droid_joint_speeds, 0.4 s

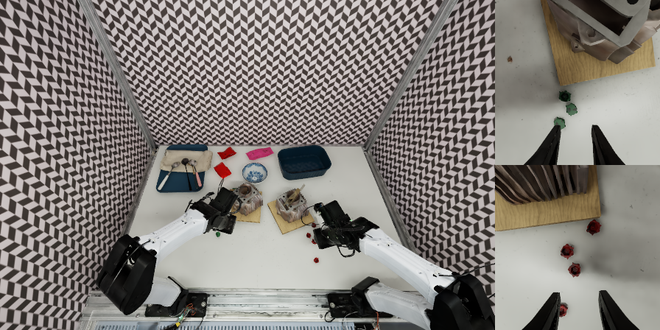R joints 28 64 37 -43 4 12, 209 -207 72, 31 9 -95, 27 -96 0, 37. L joints -33 81 49 -38 -6 -15, 262 153 77, 34 -11 -94, -29 -96 0, 36. Camera -115 61 899, 63 1 -78, 0 -100 -1

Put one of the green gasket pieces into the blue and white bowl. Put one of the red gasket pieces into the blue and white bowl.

[0.00, 0.00, 0.00, 0.00, 0.00, 0.00, 0.60, 0.00, 0.02, -0.02, 0.04, -0.01, -0.01, 0.61]
